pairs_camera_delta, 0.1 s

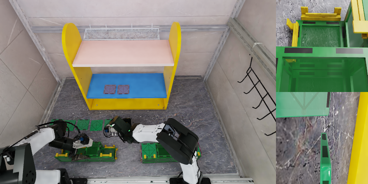R -82 187 922, -17 -10 98, -8 -99 -12, 6. L -254 302 804, 75 42 51, 0 77 -64, 81. Camera 888, -1 -64 -77

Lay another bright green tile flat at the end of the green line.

R: position x=+0 y=-4 z=+3 rotation rx=+8.3 ry=-1.2 rz=+4.9 grip=-6 | L: position x=+0 y=+0 z=+0 rotation rx=-0.1 ry=-0.1 rz=-0.1 grip=-12
